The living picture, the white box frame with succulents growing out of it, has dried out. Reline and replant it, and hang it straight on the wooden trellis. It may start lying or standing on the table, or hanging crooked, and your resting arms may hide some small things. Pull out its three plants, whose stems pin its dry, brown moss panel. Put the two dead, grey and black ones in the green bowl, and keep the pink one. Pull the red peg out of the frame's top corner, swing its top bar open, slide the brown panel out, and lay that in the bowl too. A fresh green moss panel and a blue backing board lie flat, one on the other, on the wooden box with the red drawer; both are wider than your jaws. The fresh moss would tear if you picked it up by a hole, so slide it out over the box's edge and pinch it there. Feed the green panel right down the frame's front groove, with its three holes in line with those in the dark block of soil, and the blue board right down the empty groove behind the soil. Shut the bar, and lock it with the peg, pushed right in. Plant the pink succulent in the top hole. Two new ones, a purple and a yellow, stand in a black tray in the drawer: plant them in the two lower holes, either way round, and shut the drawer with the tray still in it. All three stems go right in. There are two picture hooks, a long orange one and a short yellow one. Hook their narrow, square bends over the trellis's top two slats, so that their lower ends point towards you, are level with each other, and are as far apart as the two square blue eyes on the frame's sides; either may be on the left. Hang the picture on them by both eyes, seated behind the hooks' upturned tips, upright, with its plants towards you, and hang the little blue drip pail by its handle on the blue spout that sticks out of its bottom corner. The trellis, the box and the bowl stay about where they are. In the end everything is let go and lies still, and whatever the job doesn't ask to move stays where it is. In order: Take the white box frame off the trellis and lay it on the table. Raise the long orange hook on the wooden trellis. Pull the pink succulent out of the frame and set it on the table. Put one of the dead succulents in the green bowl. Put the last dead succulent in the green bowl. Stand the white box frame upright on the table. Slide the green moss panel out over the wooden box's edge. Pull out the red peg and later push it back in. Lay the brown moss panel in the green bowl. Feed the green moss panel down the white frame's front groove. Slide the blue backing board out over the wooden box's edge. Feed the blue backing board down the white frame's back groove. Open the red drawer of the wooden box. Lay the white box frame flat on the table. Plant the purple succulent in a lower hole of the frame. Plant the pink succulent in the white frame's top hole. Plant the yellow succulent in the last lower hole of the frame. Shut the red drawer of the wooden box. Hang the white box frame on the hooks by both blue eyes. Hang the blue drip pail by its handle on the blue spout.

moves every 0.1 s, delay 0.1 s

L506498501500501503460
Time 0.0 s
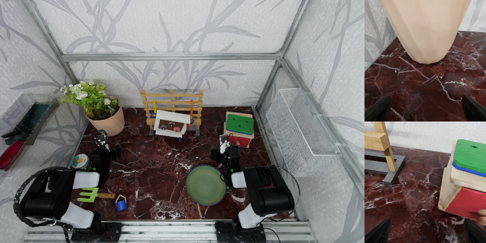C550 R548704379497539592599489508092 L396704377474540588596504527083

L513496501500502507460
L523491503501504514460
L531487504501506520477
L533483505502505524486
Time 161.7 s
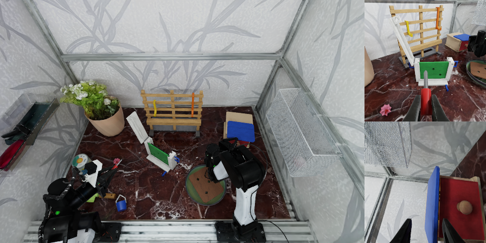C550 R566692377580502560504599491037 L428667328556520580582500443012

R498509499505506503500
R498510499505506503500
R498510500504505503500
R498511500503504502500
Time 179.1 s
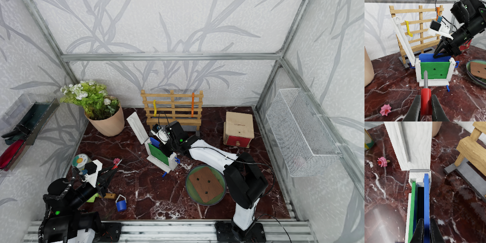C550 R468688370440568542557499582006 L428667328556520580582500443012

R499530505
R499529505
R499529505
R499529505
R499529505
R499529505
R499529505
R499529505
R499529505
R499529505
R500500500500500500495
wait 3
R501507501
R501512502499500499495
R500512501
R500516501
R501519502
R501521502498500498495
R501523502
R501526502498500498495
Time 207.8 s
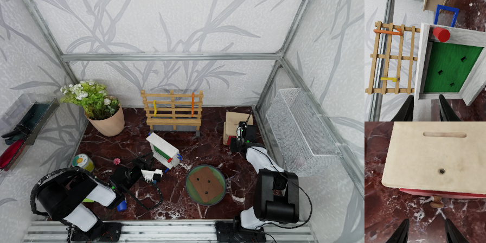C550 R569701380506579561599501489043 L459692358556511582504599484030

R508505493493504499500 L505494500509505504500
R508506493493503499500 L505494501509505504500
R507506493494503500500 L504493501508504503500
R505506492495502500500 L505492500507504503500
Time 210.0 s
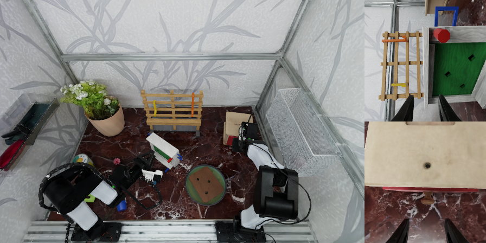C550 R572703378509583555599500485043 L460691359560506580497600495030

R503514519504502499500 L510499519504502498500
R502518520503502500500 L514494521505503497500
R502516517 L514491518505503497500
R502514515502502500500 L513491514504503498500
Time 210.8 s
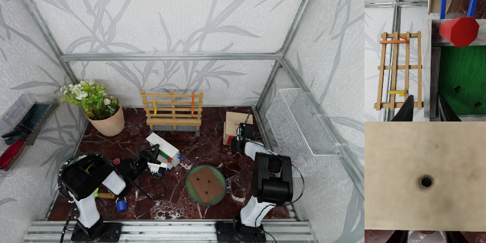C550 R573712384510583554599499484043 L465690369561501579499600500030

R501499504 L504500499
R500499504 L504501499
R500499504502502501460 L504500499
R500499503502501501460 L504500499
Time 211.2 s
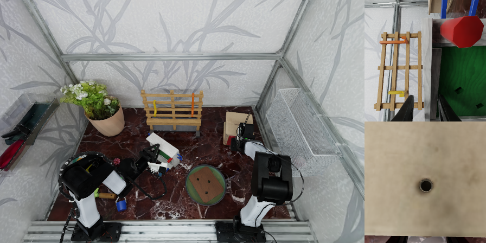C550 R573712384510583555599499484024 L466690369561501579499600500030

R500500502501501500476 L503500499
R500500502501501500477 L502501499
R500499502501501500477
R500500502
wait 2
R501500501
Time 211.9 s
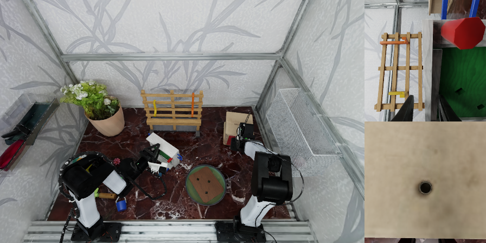C550 R573712385510583555599499483024 L466690369562501579499600500030

R499500493
R498500484
R496501472
R494502461
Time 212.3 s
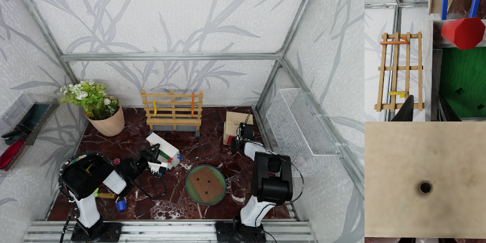C550 R573712384511581557599499483024 L466690369562501579499600500030

R493502454
R493502454
R495502466
R495502469
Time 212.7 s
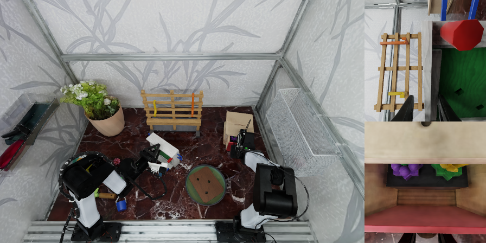C550 R571713372511581557599499483024 L466690369562501579499600500030

R496502471
R495502469
R496502473
R497502477
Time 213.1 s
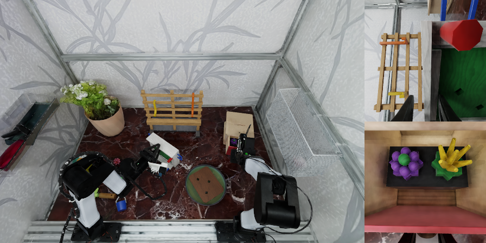C550 R570713367511581558599499483024 L466690369562501579499600500030

R497502478
R497502478
R497502477
R497502481
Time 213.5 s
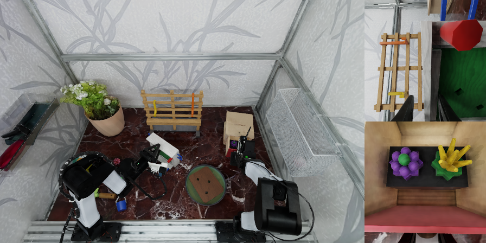C550 R569713364511581558599499483024 L466690369562501579499600500030

R497502481
R498502480
R497502480
R498502483
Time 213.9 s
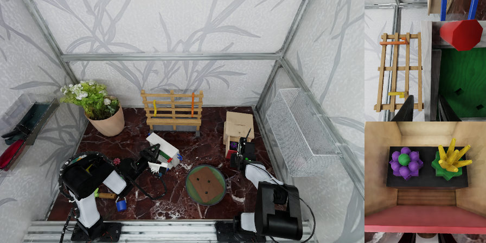C550 R569713362511581558599499483024 L466690369562501579499600500030

R498502486
R499502487
R499502487
R499502487
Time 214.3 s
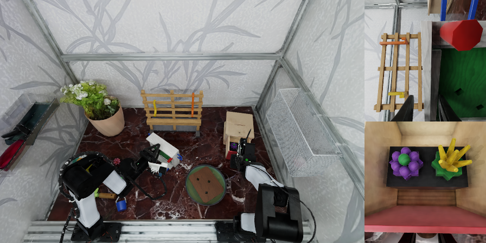C550 R569713361511581557599499483024 L466690369562501579499600500030

R499502489
R499502493
R500503496
R500503497
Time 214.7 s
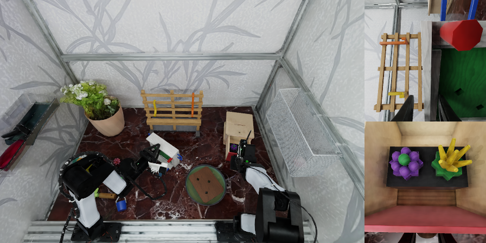C550 R569713359510582557599499483024 L466690369562501579499600500030

R500503497
R499503497
R500503497
R500503497
R500503497
R500502498
R500502498
R500502498
R499502498
R499502498
R500502498
R500502498
R500502498
R500502498499500500520 L500500500500500500470
R500502498499500500520 L500500500500500500470
R500502498499500500518 L500500500500500500488
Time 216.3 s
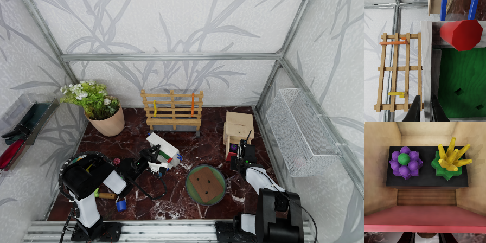C550 R568714357510583554598500482042 L466691369562501579499600499007

R500497505 L500499500500500500494
R501493509504498499500 L500499500500500500494
R501493509504498499500 L500499500500500500494
R501493509504498499500
R499493509504498499500
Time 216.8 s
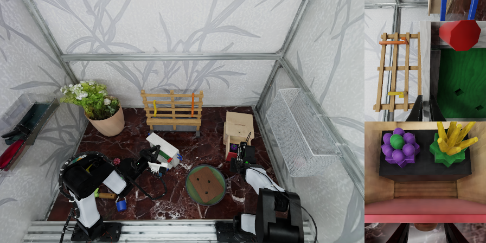C550 R568715356510584553598500481043 L466691369562501579499600499007

R499494508503498499500
R499489502
R499485497
R498481493 L500490500
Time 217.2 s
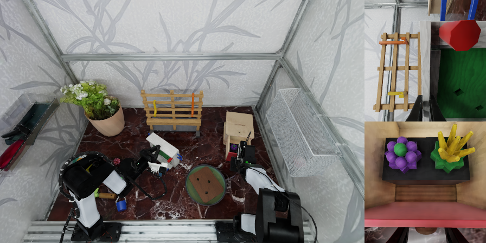C550 R569712357511582556598499482043 L466691369562501579499600499007

R498480489 L500480500
R498482489498497499506 L500475499492500502494
R497484489495494497506 L500470499486499502494
R496479488491488494500 L501470499482499502494
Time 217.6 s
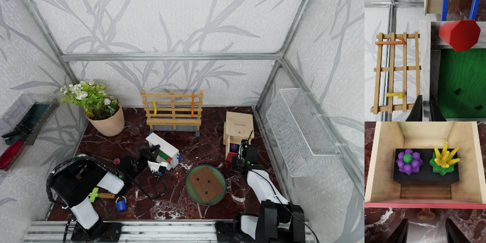C550 R568707356511581557599498484049 L465689368561512578493599489007

R496473487488483492500 L502471500480498500494
R496471487486479490500 L502474502479497500494
R495474485485477490500 L501476501478496500494
R494483485483476490500 L501475501478495500494
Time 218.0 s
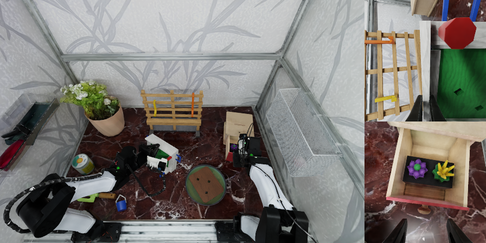C550 R568694357510584553599486504049 L465686367557539572486591462007

R494490486481475491500 L501473501479495500494
R494497491480474491500 L502470501480494499494
R494499494481474492500 L502470501481493499494
R494500497482473492500 L502472502481493500494
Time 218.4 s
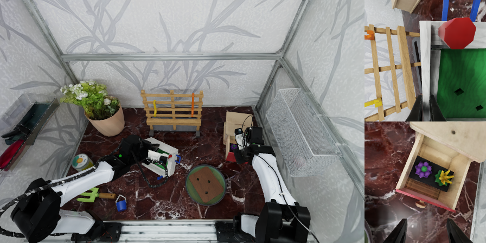C550 R568691358508589544594479526049 L465684366551558563482579442007

R493499498483473493500 L502477502480492501494
R493499499483473494500 L502486504479491503494
R493499499483472494500 L501493502478491504494
R492499497483472495500 L500497502478490505494
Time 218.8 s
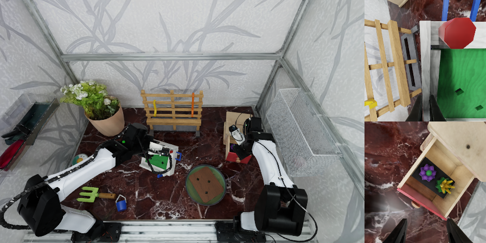C550 R568689363506594535583476550049 L465681367543574552481563425007

R492500496483472496500 L500498502479490506494
R492501495483471496500 L501501501480489507494
R492502496483471497500 L501504500480489507494
R492506498482471498500 L501511495480489509494
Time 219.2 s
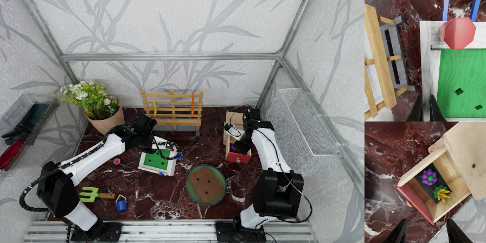C550 R568687367504597525563479575049 L466684368529589535483541410007

R492509500482471498500 L501516490479488510494
R492514504482471499500 L502524484479488511494
R492518506482471500500 L502528480479487512494
R492519506483474500500 L502532477480487513494
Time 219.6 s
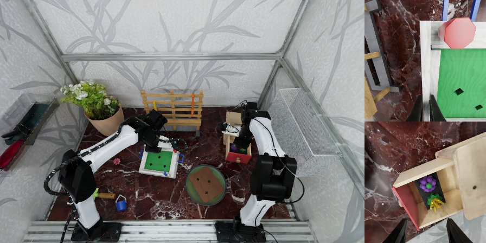C550 R568690374502599514541486590049 L468693364515597518487519403007

R492518504485477501500 L502532476481487513494
R492513496487483502500 L500521481486490509494
R493510493489487502500 L499518485490491507494
R493508490490490502500 L497514489492493505494
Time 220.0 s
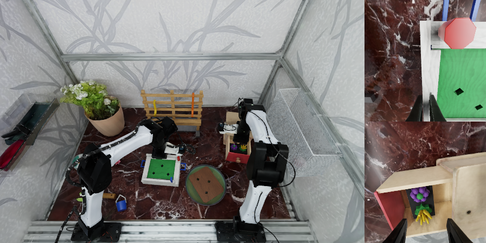C550 R568693379502600509526491596049 L470702359504600506493506400007

R493508491490492502500 L498515491493493504494
R493509490490494502500 L498514491494495504494
R493508490490495502500 L498512492495496503494
R493508488491496502500 L498510493496497502494
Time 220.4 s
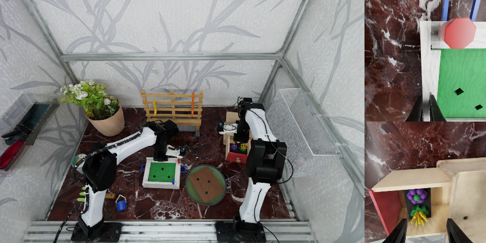C550 R568694380501600508521492597049 L470706359501600503496503400007

R493507488491496502500 L498510494497497502494
R493507488491497502500 L496513493496498502494
R493506488491497502500 L495512492496498502494
R493506487492498502500 L495513491495498502494
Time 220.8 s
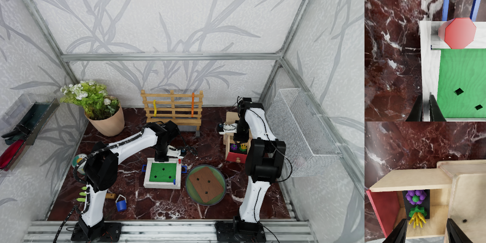C550 R568695381501600507519493598049 L470709359502600503497504400007

R493505486492498502500 L495512492496498502494
R493505486492499502500 L496511492496498502494
R493505486492499502500 L496509492496498502494
R493505487493499502500 L496507492496498502494
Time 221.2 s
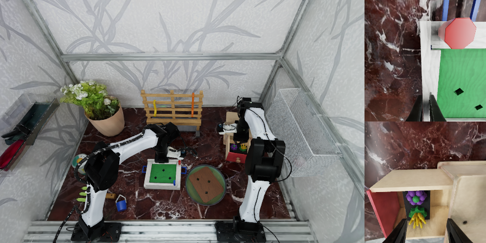C550 R567695380501600505518495598049 L470710359502600503497503400007

R495504490495500502500 L496507492496498502494
R498502494497500501500 L496506492496498502494
R499501496 L496507492496498502494
R500501498 L496507492496498502494
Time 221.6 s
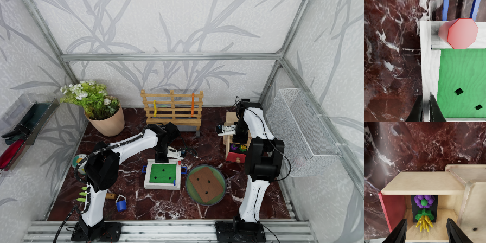C550 R566696378500600501517500599049 L470710359502600503497504400007

L496506492496499502494
L496506492496499502494
L496506492496499502494
L497505494496499501494
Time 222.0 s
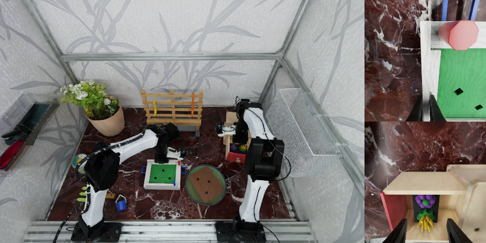C550 R566696377499600500517500599049 L470711358500600502499502400007

L499503496
L499502497
L499501498
hold
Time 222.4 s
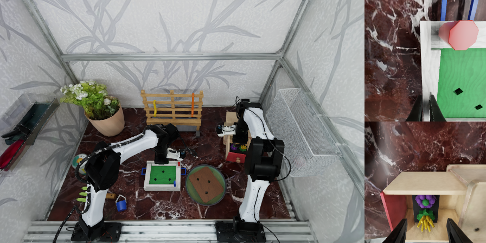C550 R566696377499600500517500599049 L470712357500600500499500400007

hold
R500508500
R500514500
R500519500
R500518502
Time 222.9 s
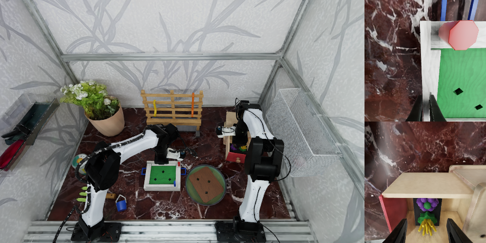C550 R566700376499600498517502599049 L470712357500600500499500400007

R500516504
R501511505
R501509505
R500508505
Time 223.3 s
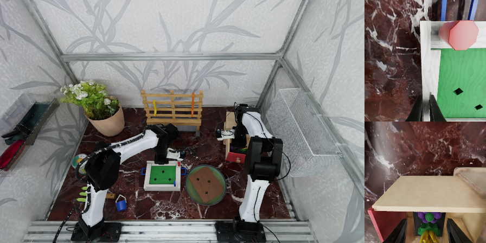C550 R566704377499600499517501599049 L470712357500600500499500400007

R500509503
R500508502
R500508502
R500508502
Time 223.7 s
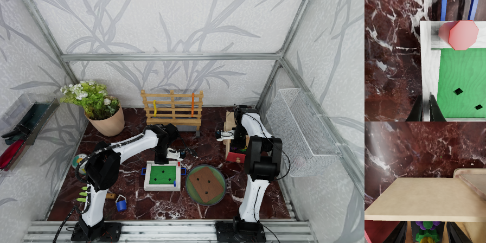C550 R566706377499600500517501599049 L470712357500600500499500400007

R500506502
R500504502
R500502502
hold
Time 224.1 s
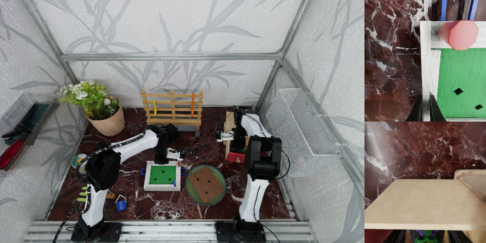C550 R566707377499600500517500599049 L470712357500600500499500400007

hold
hold
hold
R500500500499500501460 L499500499500501500524
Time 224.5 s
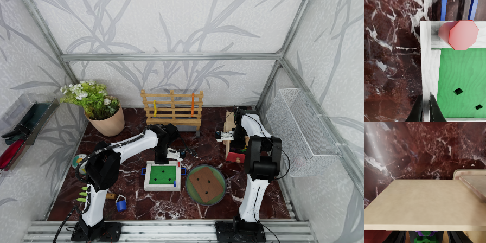C550 R566708377499600500517500599042 L469712357500600500499500400010

R500500500499500501460 L499500499500501500524
R500500500499500501465 L500500501501500500518
R500499500500500500464 L503498508505499499500
R500499500500500500464 L505497510506499498500
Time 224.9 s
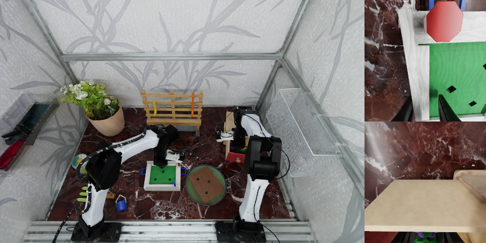C550 R566708377499600500517500599036 L468712354498600495498495400030

L505497510506499498500
L504497509505499498500
L503497507504499499500
L502489505503499499500
